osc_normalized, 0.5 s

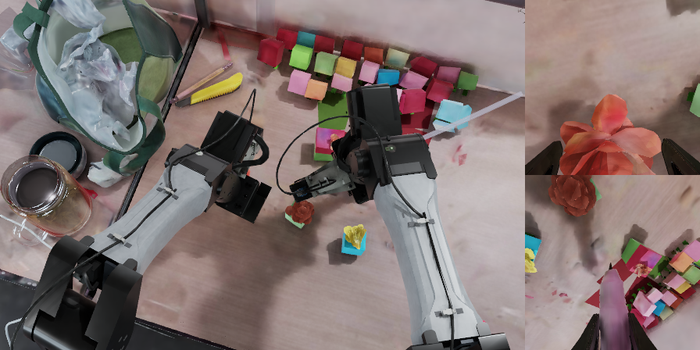R 449 -32 158, 32 11 -94, 72 62 31, 26. L 381 159 68, 25 -6 -97, -19 -98 1, 92. Camera 101 20 953, 34 10 -93, 29 -96 0

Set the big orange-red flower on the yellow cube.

[-0.063, -0.179, 0.010, 0.110, 0.011, -0.345, 1.00, -0.071, 0.018, 0.398, 0.001, 0.010, 0.000, -1.00]
